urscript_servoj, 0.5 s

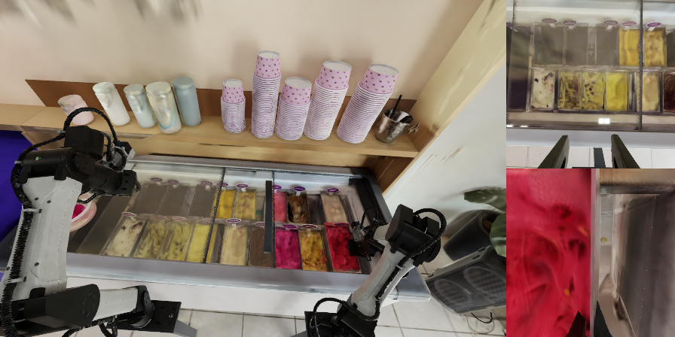R joints -34 130 55 -5 -9 -33, 307 -485 -99, 23 2 -97, 1 -100 -2, 5. L joints 13 77 99 -84 6 10, 274 355 344, 47 0 -88, 2 -100 1, 37. Camera -75 -18 836, 68 2 -73, 6 -100 3
servoj([-0.5926, 2.2606, 0.9537, -0.0839, -0.1506, -0.5816]) # right
rq_move(243) # right
servoj([0.2246, 1.3461, 1.7278, -1.4742, 0.1066, 0.1801]) # left
rq_move(155) # left

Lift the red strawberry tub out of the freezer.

servoj([-0.5889, 1.9628, 1.0231, -0.4568, -0.1737, -0.5603]) # right
rq_move(255) # right
rq_move(156) # left
